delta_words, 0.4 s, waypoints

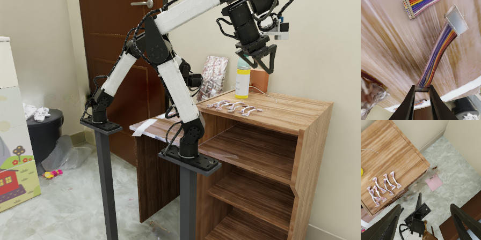R 243 129 809, 48 88 9, 19 0 -98, 94. L 3 455 1305, -3 100 0, -91 -3 -41, 27. Camera 523, 0 35 94, 100 0 0

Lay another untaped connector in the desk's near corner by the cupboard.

R right 0 tipaway 0 L right 28 down 5 near 38 tipaway 2 cw 30 tipright 1 close 4
